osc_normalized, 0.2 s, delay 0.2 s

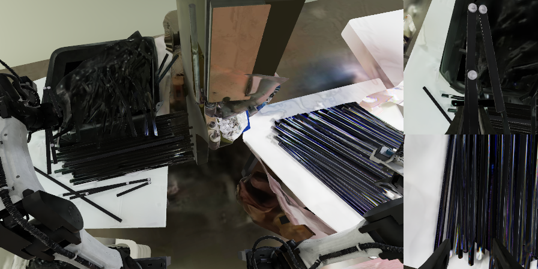R 205 -549 139, 29 18 -94, 73 -68 9, 50. L 441 459 212, 50 21 -84, 28 -96 -8, 17. Camera 54 12 798, 45 -3 -89, -7 -100 0

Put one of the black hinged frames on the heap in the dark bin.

[0.000, 0.000, 0.000, 0.000, 0.000, 0.000, -0.06, 0.119, -0.042, 0.004, 0.077, -0.044, -0.134, 1.00]
